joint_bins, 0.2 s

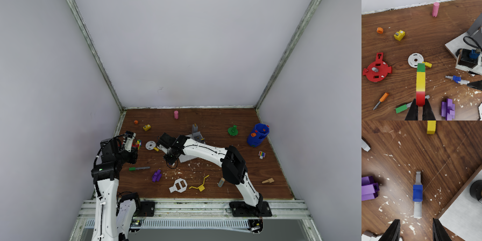R joints 60 126 109 -56 2 6, 253 126 91, 17 24 -95, 81 -59 0, 41. L joints 13 44 53 -54 21 19, 236 300 239, 72 -20 -67, -26 -96 1, 8. Camera -130 49 910, 64 2 -77, 0 -100 -2

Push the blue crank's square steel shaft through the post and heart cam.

128 134 127 134 128 128 109 128 128 128 128 128 128 0
